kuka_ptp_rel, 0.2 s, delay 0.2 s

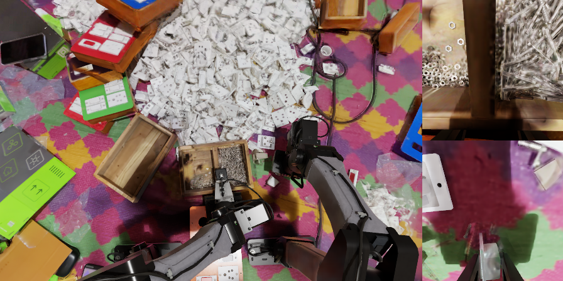R joints -8 89 45 -42 2 7, 245 -228 20, 6 -3 -100, -26 -96 1, 26. L joints -69 92 44 -34 -22 -72, 159 -27 18, 40 3 -92, 8 -100 0, 56. Camera 149 7 769, 25 -1 -97, -4 -100 0

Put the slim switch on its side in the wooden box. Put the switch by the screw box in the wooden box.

R: PTP_REL {A1 0.06, A2 -0.24, A3 0.42, A4 -0.57, A5 0.00, A6 0.06}
R: GRIP(0.0)
L: PTP_REL {A1 -0.61, A2 -2.07, A3 2.12, A4 -4.25, A5 -0.06, A6 -0.61}
L: GRIP(15.6)
